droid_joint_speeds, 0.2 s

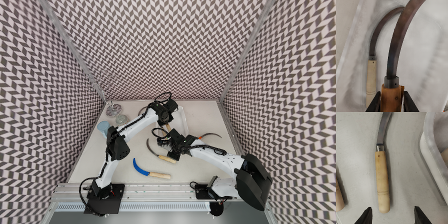R joints 46 81 52 -41 -8 -22, 193 -69 95, 12 34 -93, 94 -34 0, 47. L joints -45 132 129 -68 -15 -71, 403 -32 148, 41 -5 -91, 42 -88 23, 27. Camera -42 -58 798, 63 1 -78, 0 -100 -1

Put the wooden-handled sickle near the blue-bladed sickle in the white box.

[0.00, 0.00, 0.00, 0.00, 0.00, 0.00, 0.49, 0.00, -0.02, -0.13, 0.13, -0.01, 0.01, 1.00]
